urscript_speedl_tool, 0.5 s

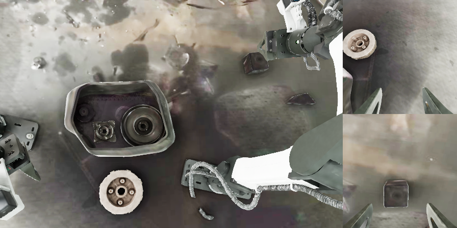R 403 593 288, -3 95 31, 98 -3 18, 76. L -174 576 -56, 41 71 -57, -81 -1 -59, 57. Camera 703, 20 97 16, 98 -21 0

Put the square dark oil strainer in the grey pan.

speedl(in_tool([-0.007, 0.000, 0.022, 0.00, 0.00, 0.00]), a=5) # right
rq_move(48) # right
speedl(in_tool([0.000, 0.000, 0.000, 0.00, 0.00, 0.00]), a=5) # left
rq_move(102) # left
